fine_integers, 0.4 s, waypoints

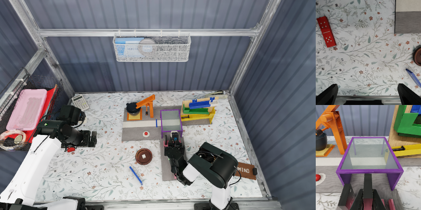R 334 -125 82, 97 2 -24, 2 -100 -1, 10. L 254 284 218, 29 1 -96, 0 -100 -1, 88. Camera -113 -45 925, 63 0 -78, -2 -100 -1
33368,-12452,8226,-24616,-164,-19168,990,25351,28441,21797,-30976,7,-4668,8818

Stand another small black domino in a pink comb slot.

33270,-12730,7662,-24766,-153,-19077,358,25370,28427,21819,-30976,-1,-4676,8837
